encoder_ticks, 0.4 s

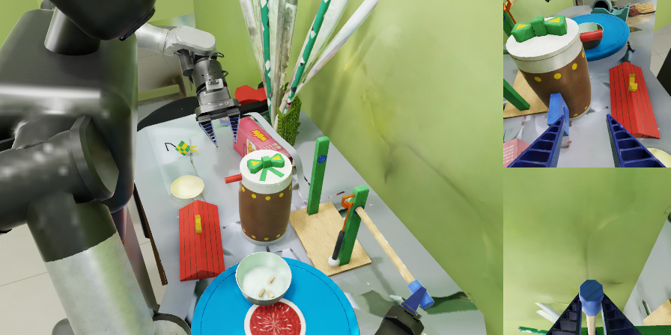R joints -22 -35 -8 -54 -133 58 -107, 531 -298 212, 83 55 0, 0 0 -100, 22. L joints 9 71 -4 -103 -47 -66 15, 257 217 202, 9 -89 -44, -99 -5 -10, 48. Camera 169 -611 851, 14 73 -67, 98 -19 0
1794,1649,1957,1429,530,2710,828,22,2153,2857,2001,871,1515,1302,2218,48

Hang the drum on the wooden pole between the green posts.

1794,1649,1957,1429,530,2710,828,0,2039,2792,1921,949,1489,1306,2172,48
